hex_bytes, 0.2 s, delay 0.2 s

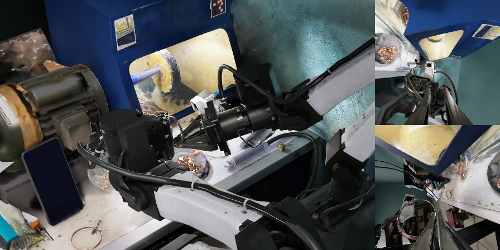R -16 653 809, -94 32 -10, 31 94 11, 4. L -41 584 777, 28 14 95, -15 -97 18, 23. Camera 807, 0 60 80, 100 0 0

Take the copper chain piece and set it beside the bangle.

800800800800800800FFF8097FF86D7F07D07E8BF4
